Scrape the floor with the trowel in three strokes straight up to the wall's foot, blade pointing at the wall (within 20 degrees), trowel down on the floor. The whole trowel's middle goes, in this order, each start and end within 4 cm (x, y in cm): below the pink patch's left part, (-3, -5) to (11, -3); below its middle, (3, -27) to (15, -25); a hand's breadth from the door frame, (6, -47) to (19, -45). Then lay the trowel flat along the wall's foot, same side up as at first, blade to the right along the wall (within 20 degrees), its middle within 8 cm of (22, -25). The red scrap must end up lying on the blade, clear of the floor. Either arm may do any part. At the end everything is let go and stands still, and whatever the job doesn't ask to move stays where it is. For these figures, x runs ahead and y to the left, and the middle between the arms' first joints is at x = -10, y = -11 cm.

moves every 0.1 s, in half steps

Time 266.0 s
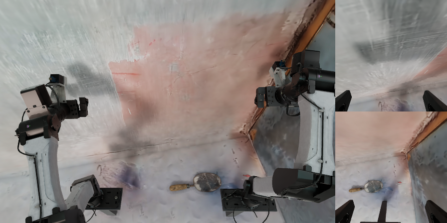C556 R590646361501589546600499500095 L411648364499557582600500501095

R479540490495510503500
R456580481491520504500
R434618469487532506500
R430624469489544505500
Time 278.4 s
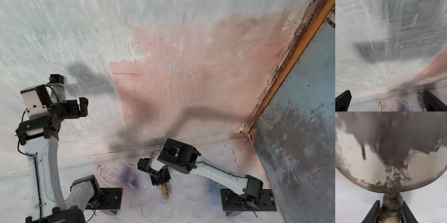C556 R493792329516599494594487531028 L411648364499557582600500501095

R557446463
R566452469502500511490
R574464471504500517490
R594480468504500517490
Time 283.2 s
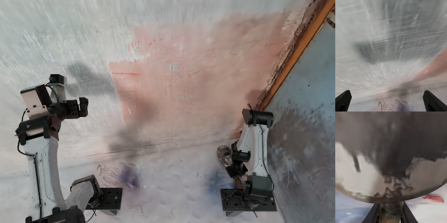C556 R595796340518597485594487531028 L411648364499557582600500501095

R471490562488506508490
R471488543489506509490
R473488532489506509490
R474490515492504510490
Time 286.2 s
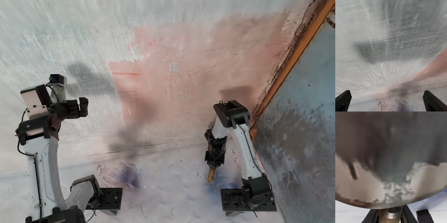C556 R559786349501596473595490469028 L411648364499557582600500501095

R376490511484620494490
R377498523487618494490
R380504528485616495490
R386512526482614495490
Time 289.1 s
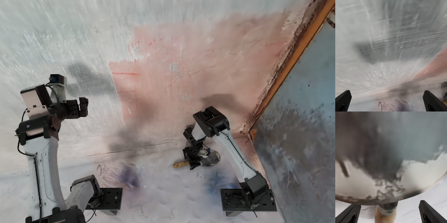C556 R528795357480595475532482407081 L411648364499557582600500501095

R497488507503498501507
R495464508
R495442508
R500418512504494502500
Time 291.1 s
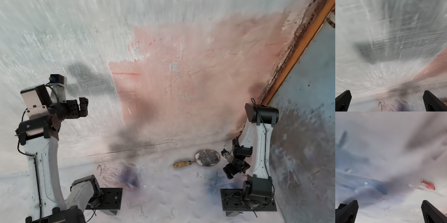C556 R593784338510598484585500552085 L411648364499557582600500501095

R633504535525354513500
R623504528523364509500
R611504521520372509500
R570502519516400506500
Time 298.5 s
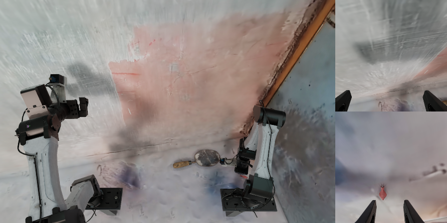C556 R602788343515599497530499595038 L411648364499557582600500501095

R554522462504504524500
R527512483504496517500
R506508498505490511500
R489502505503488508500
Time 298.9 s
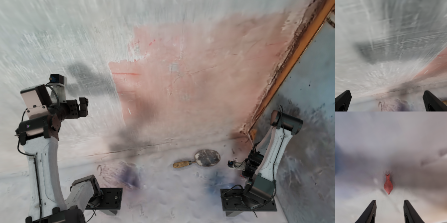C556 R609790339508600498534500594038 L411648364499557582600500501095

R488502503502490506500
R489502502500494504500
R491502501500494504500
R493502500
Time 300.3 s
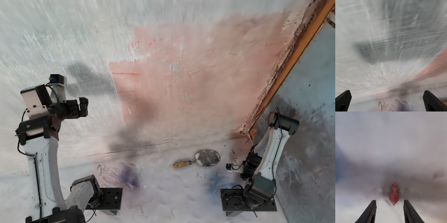C556 R607795337507600495530502595038 L411648364499557582600500501095

R519520507502504489500
R519514511503504491500
R515510509502504492500
R513512506501504494500
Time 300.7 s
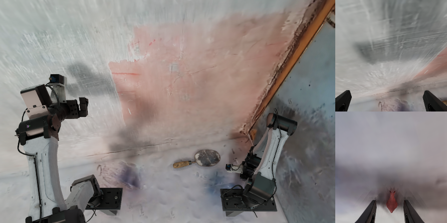C556 R608798338509600496530501596038 L411648364499557582600500501095

R511512502501504494500
R510512501501504494500
R510512501501504494500
R509512499501504494500
R509512496500504496500
R508512497500504496500
R509512496500504496500
R509512496500504496500
R509512496498504494500
R509512496498504494500
R509512496500504496500
R508512497500504496500
R508512497500504496500
R509512496500504496500
R508512495500504496500
R509508496500504496462
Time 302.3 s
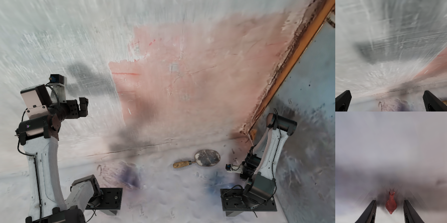C556 R608798339509600497530501596028 L411648364499557582600500501095

R509506496500506496462
R507508493500506496483
R508502495500506496487
R508502497500506496487
R508502497500504496487
R508502497500504496490
R508502497500504496490
R508502497500504496490
R508502497500504496490
R508502497500504496490
R508502497500504496490
R508502497500504496490
R508502497500504496490
R508502497500504496490
R508502497500504496490
R508502497500504496490
R508502497500504496490
R508502497500504496490
R499474503500504496506
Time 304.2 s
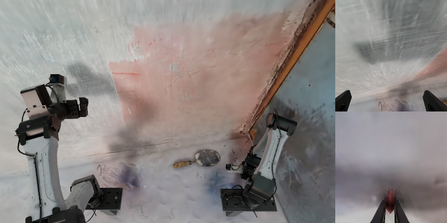C556 R608798339510599497530500596014 L411648364499557582600500501095

R490446507500504496500
R475418516500504496500
R470400534503506493500
R452422558505508492500
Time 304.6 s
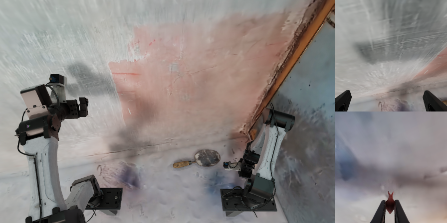C556 R602787340509599496527501596014 L411648364499557582600500501095

R428448558503510493500
R399474558500512496500
R383486559498516497500
R377486571500520496500
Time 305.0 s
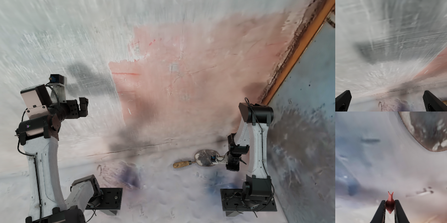C556 R584784349510599496522502598014 L411648364499557582600500501095

R375486583504522495500
R378486577502524496500
R384486563498522497500
R414506539495522496500
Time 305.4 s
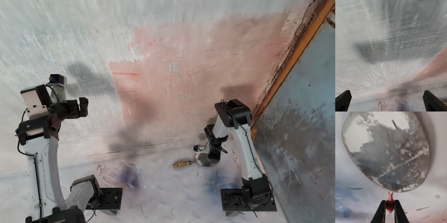C556 R561783365510599501524497597012 L411648364499557582600500501095

R443528518492520495500
R481550489490518495506
R502558477490514495500
R507536486495512496506
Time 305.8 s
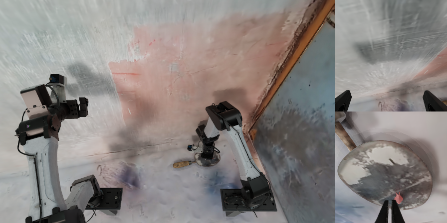C556 R556790364512599495528501596006 L411648364499557582600500501095

R500500500500500500506
R500500500500500500500
R499498503500500500506
R498498508
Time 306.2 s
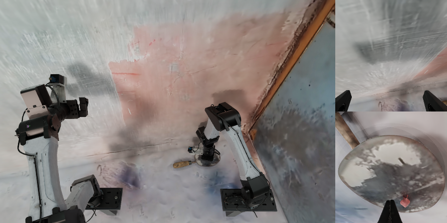C556 R557792363513599493529503596002 L411648364499557582600500501095

R498498508503500501506
R498498508503500501506
R497498509
R499464503503500501540
R500430496503500501540
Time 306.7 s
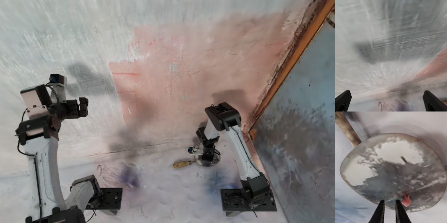C556 R558791361513599492529504596028 L411648364499557582600500501095

R501384490503500501528
R494352502507500503506
R490358511509500503500
R495378503507502503500
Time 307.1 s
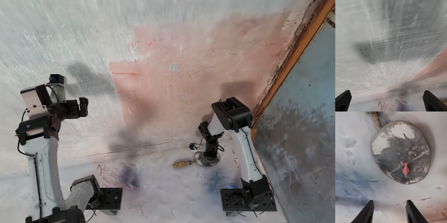C556 R557771360512599495528501596044 L411648364499557582600500501095

R502428492
R505464485
R503486491
R501488497
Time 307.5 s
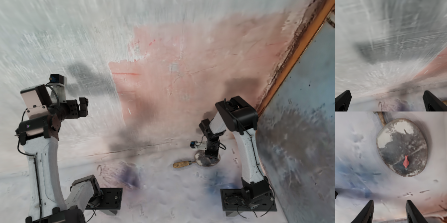C556 R558765358513599494528503596044 L411648364499557582600500501095

R498488501
R498490504
R497490507
R495492508
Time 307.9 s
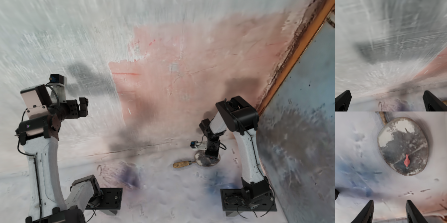C556 R558765358513599493528503596044 L411648364499557582600500501095

R497496507
hold
hold
hold
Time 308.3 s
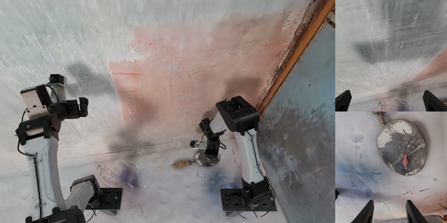C556 R558764359512599494529502596044 L411648364499557582600500501095

hold
hold
hold
hold
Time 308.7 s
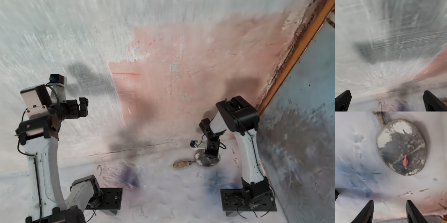C556 R558764359512599494529502596044 L411648364499557582600500501095

hold
hold
hold
hold
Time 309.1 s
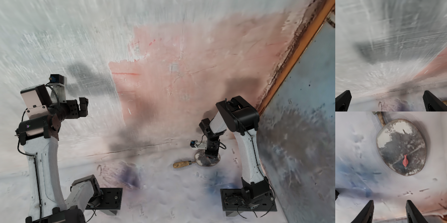C556 R558764359512599494529502596044 L411648364499557582600500501095

hold
hold
hold
hold
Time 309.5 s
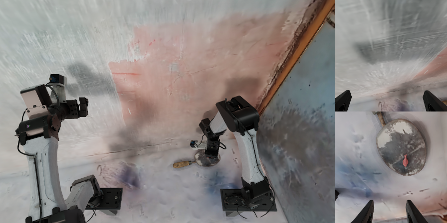C556 R558764359512599494529502596044 L411648364499557582600500501095

done
